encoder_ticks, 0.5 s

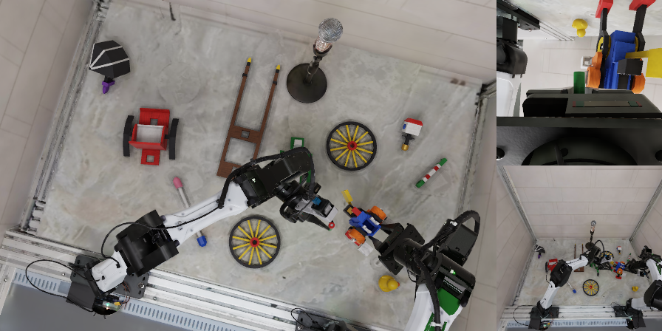R joints -21 82 67 -68 -30 101, 279 -320 163, 27 44 -86, 87 -50 2, 32. L joints -45 130 100 -9 63 29, 273 -195 173, -40 -87 -28, 91 -39 -10, 13. Camera 236 -15 1139, 13 3 -99, 24 -97 0
1810,2987,2812,1275,1702,3197,32,1531,3524,3187,1951,2763,2378,13

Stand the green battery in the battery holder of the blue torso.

1810,2987,2812,1275,1702,3197,19,1555,3623,3244,2309,2759,2074,0
